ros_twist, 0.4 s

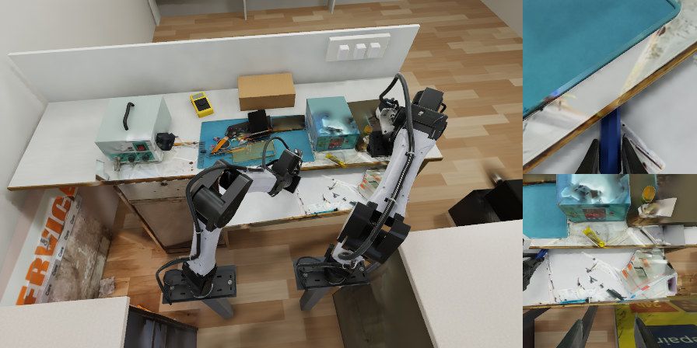R 265 -341 290, 49 -1 -87, -3 -100 0, 41. L 352 -121 28, 49 -36 -79, -60 -80 0, 18. Camera -192 17 910, 55 -3 -84, -9 -100 -2

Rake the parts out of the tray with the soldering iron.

right_twist: {linear: {x: 0.000, y: 0.000, z: 0.000}, angular: {x: 0.00, y: 0.00, z: 0.00}}
right_gripper: {position: 0.042}
left_twist: {linear: {x: -0.037, y: -0.039, z: -0.011}, angular: {x: 0.01, y: -0.01, z: -0.39}}
left_gripper: {position: 0.000}
